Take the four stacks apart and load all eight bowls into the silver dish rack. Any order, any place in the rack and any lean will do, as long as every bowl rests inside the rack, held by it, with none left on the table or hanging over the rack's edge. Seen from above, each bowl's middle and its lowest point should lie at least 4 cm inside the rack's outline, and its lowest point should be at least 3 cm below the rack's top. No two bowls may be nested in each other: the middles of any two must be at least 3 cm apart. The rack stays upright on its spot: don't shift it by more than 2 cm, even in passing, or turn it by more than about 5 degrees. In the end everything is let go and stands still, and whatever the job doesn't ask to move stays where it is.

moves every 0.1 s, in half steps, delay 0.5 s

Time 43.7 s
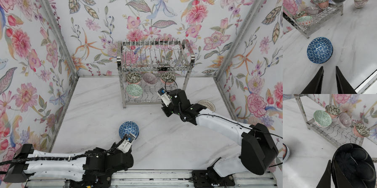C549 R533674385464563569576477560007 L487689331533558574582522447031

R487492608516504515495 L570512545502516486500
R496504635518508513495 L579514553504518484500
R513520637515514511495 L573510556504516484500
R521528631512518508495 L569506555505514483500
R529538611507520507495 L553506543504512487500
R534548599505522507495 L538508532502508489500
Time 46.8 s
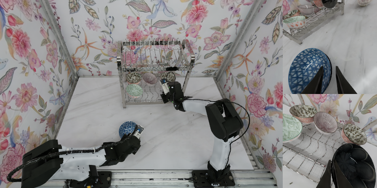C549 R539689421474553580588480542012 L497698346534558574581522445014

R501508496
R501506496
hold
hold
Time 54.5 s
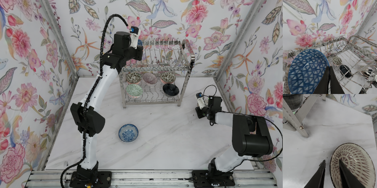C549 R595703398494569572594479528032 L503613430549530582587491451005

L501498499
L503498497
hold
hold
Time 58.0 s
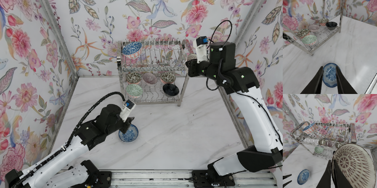C549 R550600390465540584593510535007 L489667350547558566575513435032

R508460494514502505495 L481556482495496517500
R507460493514502505495 L477542498499492516500
R507460493514502505495 L475538504499490516500
R507460493514502505495 L475538504499492516500
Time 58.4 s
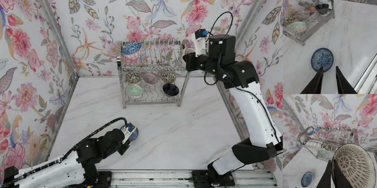C549 R548598391463539584593511536007 L488685334546565560569517429032

R508460494514502505495 L475538504498492517500
R505464494512502505495 L475540504498494517500
R504472496510502504495 L478534504499494516500
R503484497506502503495 L483524501499496513500
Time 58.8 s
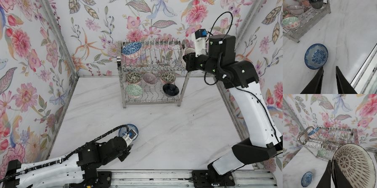C549 R548598391463539584593511536007 L489687331546566559568516429032

R500496500 L492512500499498507500
R499504501 L496504502
R497508503
R497510503
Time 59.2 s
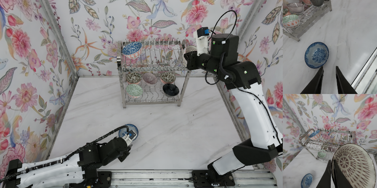C549 R549593390463534587593511535007 L487690331543568559568518430032

R496510502
R497510503
R497510503
R497510503
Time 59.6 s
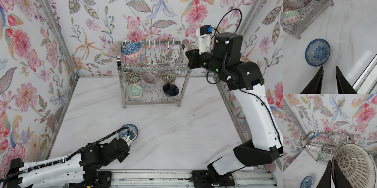C549 R550592390464531588593511535007 L486692332539570560569521430032

R497508503
R497508503
R484500532504498498495 L527502514504506493500
R471490561511498497495 L551506530505510486500
R457484597518498498495 L563518550506510484500
R448474615525498499495 L569520561508510483500
R448476621524498503495 L566516558508508483500
R454478621523498505495 L560510556509506484500
R461498619516500506495 L546508542508504488500
R465522615509500508495 L532508533505502491500
R477558599497500506495 L521504519504502493500
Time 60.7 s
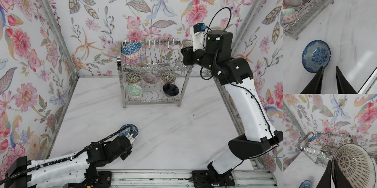C549 R544594402463530588593509535007 L489698337538571559569521431032

R488582587489502503495 L512500508503502494500
R501558552493502502495 L510492504503504494500
R508526527 L509492502503504494500
R510508507 L509492502501504496500
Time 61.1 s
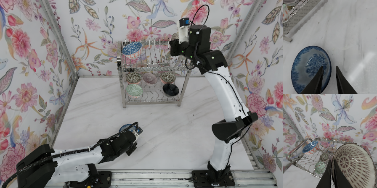C549 R534598422462525589593509536007 L494704344537572559569521431032

R513496498506500503495 L509492502503504494500
R517490491 L507492501503502494500
R517490491 L507492501503502494500
R515490492 L506492503
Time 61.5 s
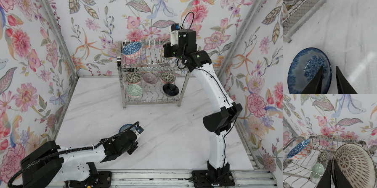C549 R532612432464533587593511535007 L494705345537572559569521431032

R515490492 L506494503
R515490492 L504494501
R515490492
R515490492
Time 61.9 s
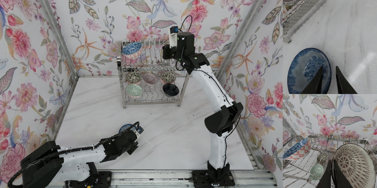C549 R532613433463530588593511535007 L495705345538571559569521431032

R514490494
R513490495
R513492495
R511494497
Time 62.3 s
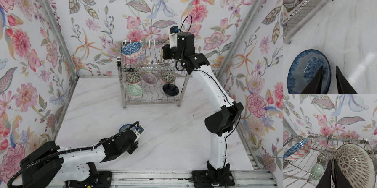C549 R532613433463530588593511535007 L495704345539570559569520431032

R508496500
R506500503
R496502502
R494502500
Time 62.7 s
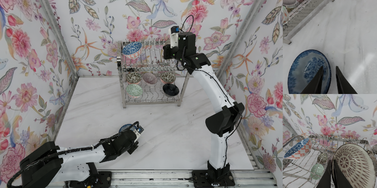C549 R532612432462530588593512536007 L495704345540570559569520431032

R494500500
R494502500
R494500500
R496500502
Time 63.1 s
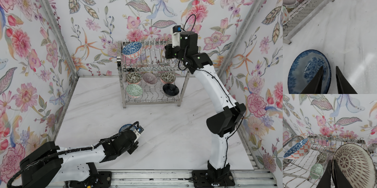C549 R534612432464530588593512535007 L495704345540570559569520431032

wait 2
R500500503501500499527 L500502500499500501468
R500500503501500499527 L499502501499500501468
R499502501500500500520 L500502500499500501487
R493504499 L499502499499500501494
R494506497 L499502499499500501494
R496506499 L500502500499500501494
R501482490502500504500 L509466508501502499494
R503458481509502505500 L516432518504506498494
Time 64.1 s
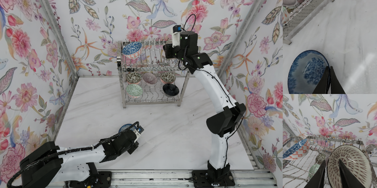C549 R535611433465529589594510533032 L495704345540570560569521430007

R508446456510504507500 L546392548511510491494
R513442430512506508500 L574356579522512479494
R511464382506506505500 L600346619529514475494
R508492350497506503500 L611358643532516477494
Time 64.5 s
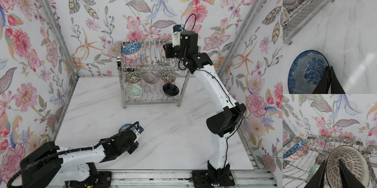C549 R535610433465528589594510533032 L495704345539570559569521430007

R506516340492504500500 L606382647529514480494
R505528347489502498500 L603392642528514482494
R500528388490500499500 L579408609523510483494
R490528425491496498500 L557422583522504485494
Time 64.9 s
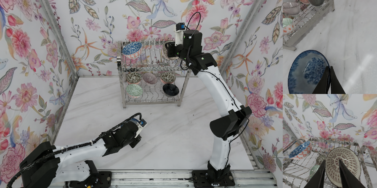C549 R537603423467524591594510532032 L502690354544567560568519429007

R489538471490498496500 L533436550519502488494
R490550496488500495500 L524442533518502489494
R490552507486502495500 L518442528518502489494
R492544506488502495500 L519442526519502488494
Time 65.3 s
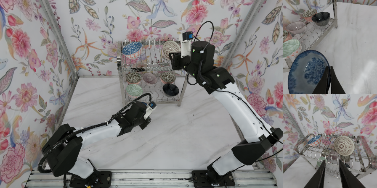C549 R538599395464522591593510534032 L515682374547564561566520428007

R492536506490500496500 L518442525518502487494
R492536506490500496500 L518442525518502487494
R492536506490500496500 L517446523516502488494
R493532505491500498500 L513456518514500491494
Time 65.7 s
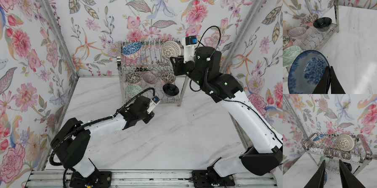C549 R537599391463522590593510535032 L517681377547563561566521428007

R493522505494500497500 L509472511508500494494
R496514504 L503488503
R497506503
hold
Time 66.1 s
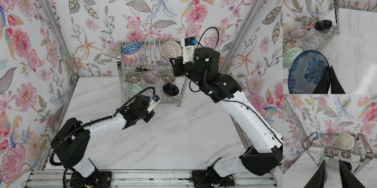C549 R537601391464524590593511535032 L518677379549560563566522428007

hold
hold
L504510522497496503494
L508518548496492507494
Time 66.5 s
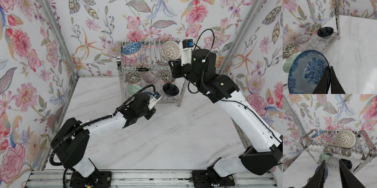C549 R536604391464526589593511534032 L520674381551556565566523429007

L519526586495486509494
L523538608492482512494
L526550616488480510494
L524556615486480509494
L526560608487482505494
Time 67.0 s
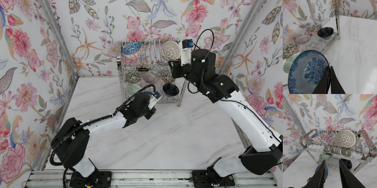C549 R536604391464526590593511534032 L521673383551555566567523429007

L525566602489484500494
L516572572492488500494
L505574545493492502494
L495566517493496502494
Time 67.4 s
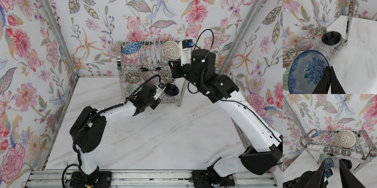C549 R536604391464527590593511534032 L528676403545557569571523434007

L496552507496496502494
L496534504
L496528502
L493532499494496503494
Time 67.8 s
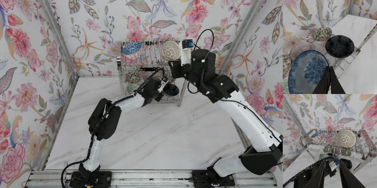C549 R536604391464527590593511534032 L532684417542558570575521437007

L491536498494496503494
L491536498493496505494
L491536498493496505494
L491536498493498505494
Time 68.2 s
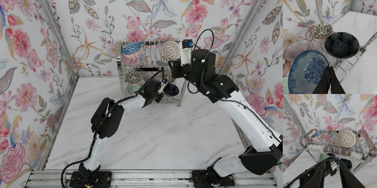C549 R536604391464527590593511534032 L533686418542557570575522437007

L493528496494498503494
L493516496
L494508497
L494502500
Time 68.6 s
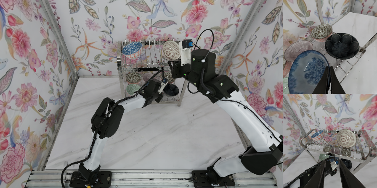C549 R536604391464527590593511534032 L533687418542558570575521437007

hold
hold
hold
hold
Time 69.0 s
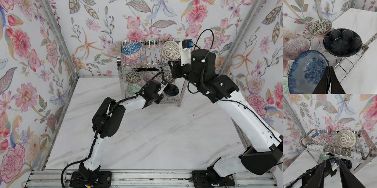C549 R536604391464527590593511534032 L533691417541560569575521437007

L501496499500500500526
L501496499500500500526
L501498499500500500520
L501502496
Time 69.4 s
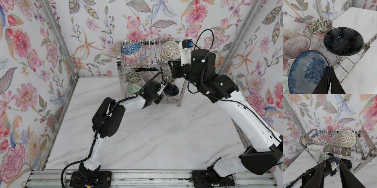C549 R536604391464527590593511534032 L532691418540560569575521438007

L500504494
L500504494
L500504494
L492494482493500505500
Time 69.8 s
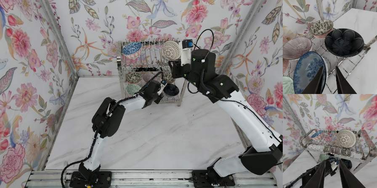C549 R536604391464527590593511534032 L532690418540559570576521438031

L483482471492500506500
L478466456493498505500
L474446446497494503500
L483440419500494500500
L496446398500494500500
L512458386
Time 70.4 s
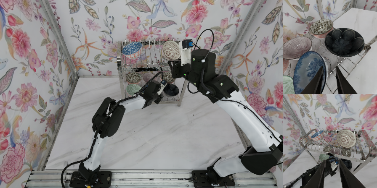C549 R536604391464526590593511534032 L531691417539561569576521438031

L520466390497498500500
L518474419499500499500
L513482441499500499500
L504494469
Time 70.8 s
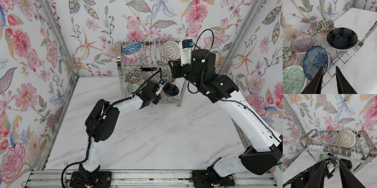C549 R536604391464526590593511534032 L528682408538561570577522440031

L495502485
L488506492
L490504493
L490504493
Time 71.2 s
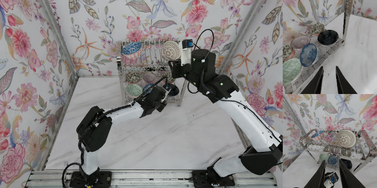C549 R536604391464526590593511534032 L534676392541559569575521437031

L493502493
L496500496
hold
hold
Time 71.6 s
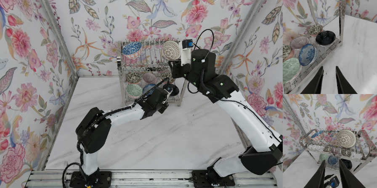C549 R536604391464526590593511534032 L535676391541559569575521438031

hold
hold
hold
hold
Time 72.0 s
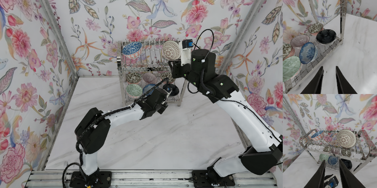C549 R536604391464526590593511534032 L533676391540560569576521438031

hold
hold
hold
hold
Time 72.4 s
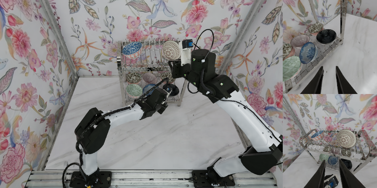C549 R536604391464526590593511534032 L533676391540560569576521438031

hold
hold
hold
hold
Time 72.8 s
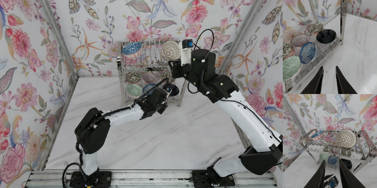C549 R536604391464526590593511534032 L533676391540560569576521438032

done
